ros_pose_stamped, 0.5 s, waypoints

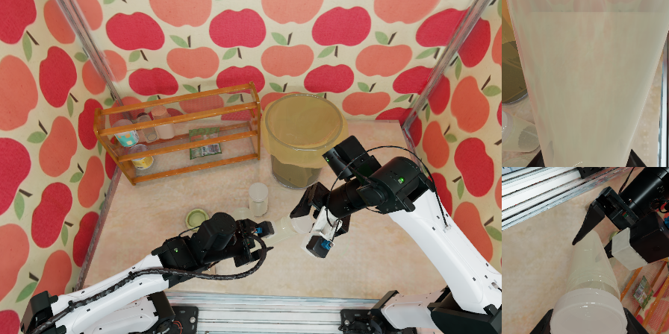R 170 -69 319, -1 57 -82, 42 75 51, 54. L 171 18 201, 37 -76 -53, -93 -31 -20, 54. Camera -97 33 919, 57 3 -82, 2 -100 -2
right_pose: {position: {x: 0.1699, y: -0.0692, z: 0.3186}, orientation: {x: -0.203, y: -0.933, z: -0.289, w: 0.066}}
right_gripper: {position: 0.0538}
left_pose: {position: {x: 0.1712, y: 0.0184, z: 0.2009}, orientation: {x: 0.680, y: -0.551, z: 0.438, w: 0.205}}
left_gripper: {position: 0.0539}

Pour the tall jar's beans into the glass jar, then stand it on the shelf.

right_pose: {position: {x: 0.1764, y: -0.0540, z: 0.3015}, orientation: {x: -0.210, y: -0.933, z: -0.286, w: 0.066}}
right_gripper: {position: 0.0371}
left_pose: {position: {x: 0.1714, y: 0.0191, z: 0.2021}, orientation: {x: 0.680, y: -0.551, z: 0.438, w: 0.206}}
left_gripper: {position: 0.0374}
